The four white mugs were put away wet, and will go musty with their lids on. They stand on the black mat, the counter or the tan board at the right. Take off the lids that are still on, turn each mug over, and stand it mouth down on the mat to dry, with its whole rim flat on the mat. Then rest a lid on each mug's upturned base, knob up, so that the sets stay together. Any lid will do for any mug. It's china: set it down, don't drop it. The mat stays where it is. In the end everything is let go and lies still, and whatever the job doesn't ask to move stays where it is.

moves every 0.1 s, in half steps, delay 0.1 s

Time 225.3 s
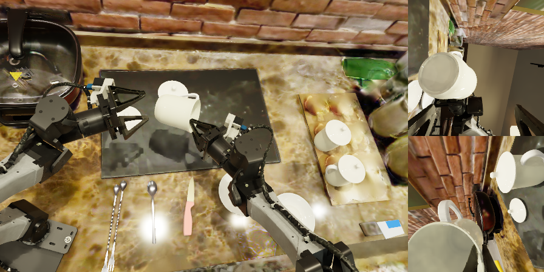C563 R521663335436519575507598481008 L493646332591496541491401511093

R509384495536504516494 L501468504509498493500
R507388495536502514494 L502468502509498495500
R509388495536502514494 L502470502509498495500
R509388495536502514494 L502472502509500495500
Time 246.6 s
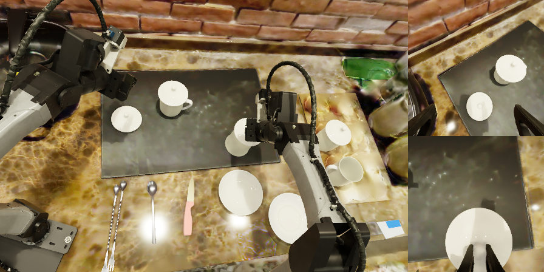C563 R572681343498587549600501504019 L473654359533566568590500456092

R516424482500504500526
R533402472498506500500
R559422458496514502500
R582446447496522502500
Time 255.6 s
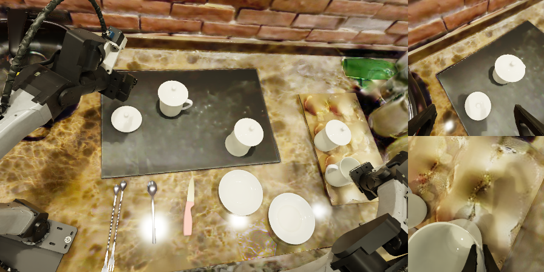C563 R667694311534588532553510416010 L473654358535566566590497456092

R462406515508498499492 L512484468488500469500
R440404520516496502492 L509482473488500469500
R428396523523494505492 L509484475486500470500
R417394527529494508492 L509484477486500468500
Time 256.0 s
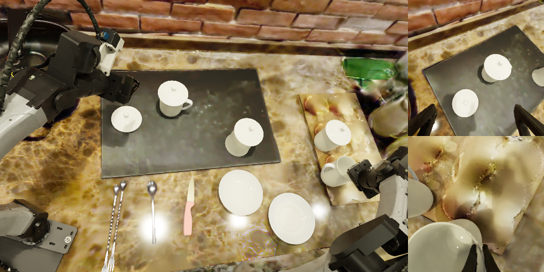C563 R660690311529591530553511416010 L475654355543565562589482457092

R432412521527496507492 L508482481491502473500
R424430520526494513492 L507482479491502473500
R418438521526492517492 L509478479490502471500
R404436522529490521492 L511478476490502469500
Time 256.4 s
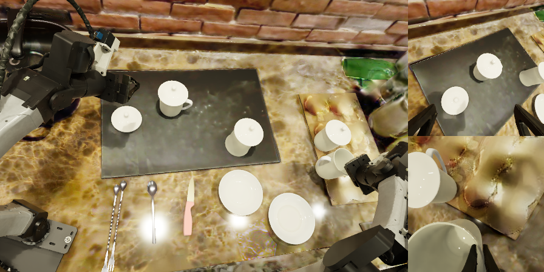C563 R649683313522590538554521419010 L476654353551564558586468460092

R420432522528492515492 L510478481493502475500
R419426527532492516492 L510478481492502473500
R417426527533492518492 L510478481492500471500
R405428526535490522492 L509478477490500469500
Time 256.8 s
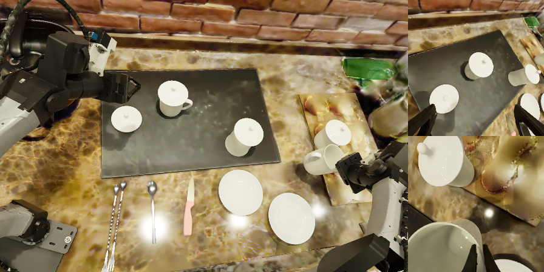C563 R639680315513589545554531422010 L477653351557561555582458462092

R421432526530490516492 L508476481493502475500
R417430527533490518492 L508474483492502473500
R415428527535490518492 L510476481492502471500
R403428527535490522492 L509478477490502469500
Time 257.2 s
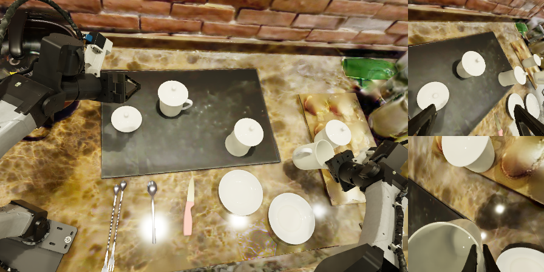C563 R628678316503586551553542426010 L478653349563557552577446466092

R421428528534490516492 L510476481493502475500
R421422532537490518492 L510472483495502474500
R419424532539490519492 L510472481492502473500
R403422532539488523492 L509476479492502469500
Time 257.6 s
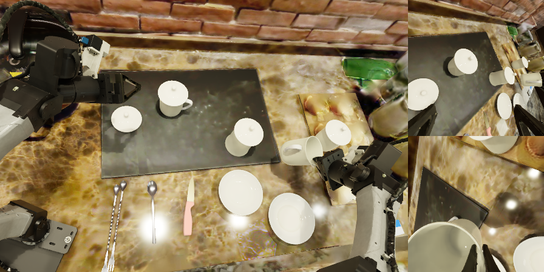C563 R617675318493582557550552431010 L479652347569553549571437469092

R419426528537490518492 L506474481495502474500
R419420530539490519492 L508474481494502472500
R417420531539490521492 L510470481492502471500
R405418532541488523492 L509472479492502469500
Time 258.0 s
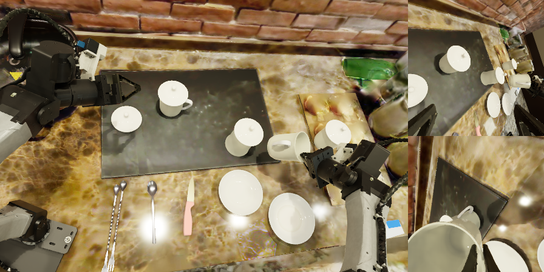C563 R605672320484576563547562437010 L480651345574548547563427473092

R421420528537488520492 L508474483495502474500
R421416528539488519492 L508472483495502474500
R417414531541488521492 L508470483492502473500
R403414529543486525492 L508472481492502469500
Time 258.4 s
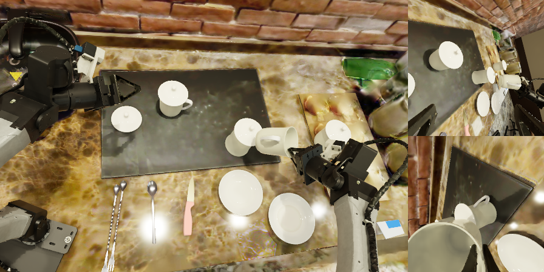C563 R594670322475569568542571443010 L481651343579542545555420478092

R419416527539488521492 L506474483495502474500
R421410526541488521492 L506472481494502472500
R419406528543490523492 L508468483494502472500
R405404528545486524492 L507470479492502469500
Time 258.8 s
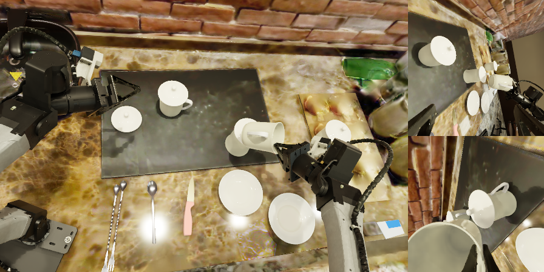C563 R582668324466561572536579450009 L482650341583535544546413483092

R422408524543486521492 L506470483495502474500
R425400526545488520492 L506470483495502474500
R420398524545490522492 L508468483496502472500
R406394524547488524492 L507470479494502469500
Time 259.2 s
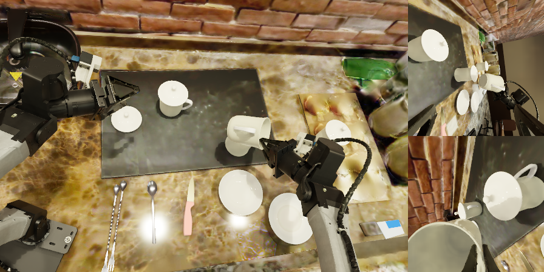C563 R571666326458551575529586458009 L483649339586528543536407489092

R424398520545490520492 L508472481497504474500
R432394523547492520492 L510466483497504474500
R430390523549494522492 L510464481496504472500
R416388525552492526492 L509468477494504470500
